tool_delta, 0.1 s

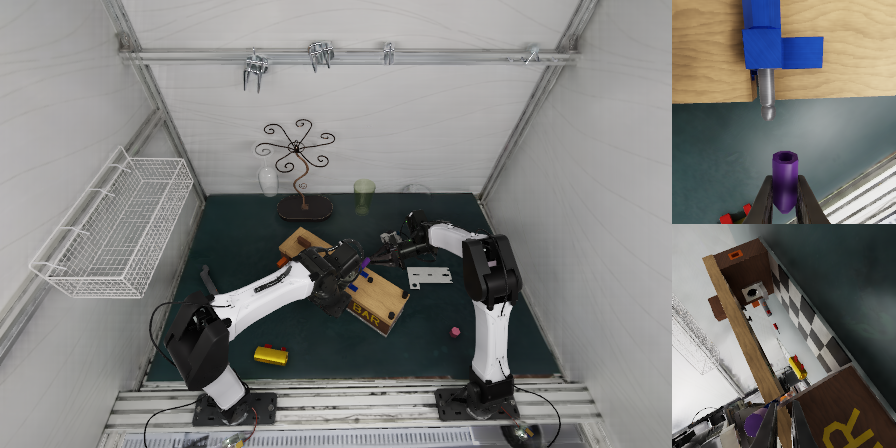R 130 794 524, -93 34 -15, 37 88 -31, 10. L -1 765 354, 14 98 13, 78 -3 -63, 16. Camera 887, 1 76 65, 100 -1 0

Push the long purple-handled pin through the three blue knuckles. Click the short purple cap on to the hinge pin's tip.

R492477498510495487490 L506495498503505497484
